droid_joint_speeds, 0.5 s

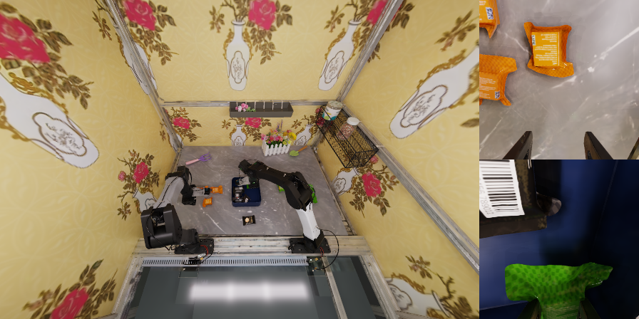R joints 42 126 99 -56 12 -54, 359 -28 39, 24 -7 -97, 97 10 23, 29. L joints 10 81 57 -67 5 93, 222 332 94, 1 -8 -100, -99 -13 0, 49. Camera -130 55 882, 64 1 -77, 0 -100 -1

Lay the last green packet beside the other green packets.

[0.00, -0.19, -0.01, -0.01, 0.01, -0.01, 0.70, 0.00, 0.00, 0.00, 0.00, 0.00, 0.00, 0.47]
